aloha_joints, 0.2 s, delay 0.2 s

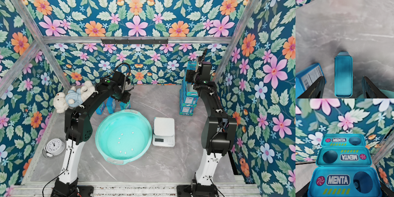R joints -4 111 101 -16 1 1, 584 -354 277, 88 -10 -46, -11 -99 0, 79. L joints -22 135 129 -57 2 4, 519 85 124, 39 -19 -90, -45 -89 -1, 60. Camera -112 -61 905, 63 -1 -78, -1 -100 0
[-0.389, 2.362, 2.246, -1.001, 0.028, 0.064, 0.65, -0.076, 1.935, 1.759, -0.284, 0.024, 0.025, 0.84]

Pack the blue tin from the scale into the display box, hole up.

[-0.389, 2.362, 2.246, -1.001, 0.028, 0.064, 0.64, -0.073, 1.952, 1.774, -0.276, 0.025, 0.026, 0.73]
